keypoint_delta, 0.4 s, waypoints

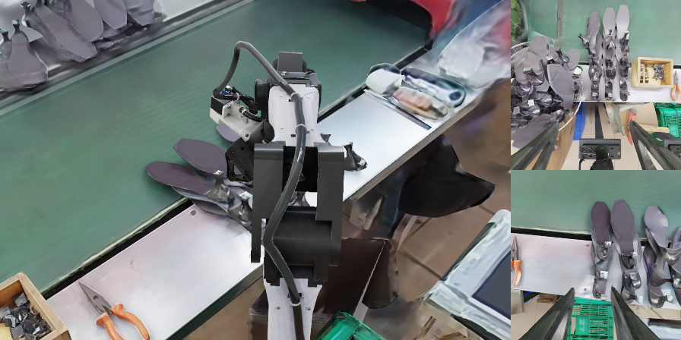R -13 697 727, -41 86 32, 65 3 76, 46. L -507 539 158, -33 87 36, 71 -2 70, 92. Camera 878, 1 69 72, 100 -1 0

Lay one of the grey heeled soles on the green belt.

R539548584491489513477482513
